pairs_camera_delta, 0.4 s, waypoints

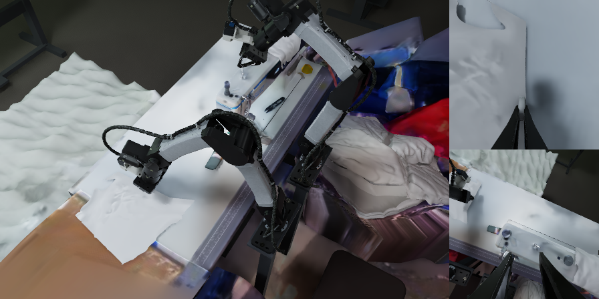R 53 -276 1175, -54 34 77, 15 -86 49, 42. L -256 119 1269, -31 44 84, 46 -71 53, 9. Camera 1097, 0 -61 -79

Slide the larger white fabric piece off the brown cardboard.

R: position x=+0 y=+0 z=+0 grip=-1 | L: position x=+43 y=-63 z=+39 rotation rx=-0.1 ry=+0.9 rz=+3.5 grip=-9
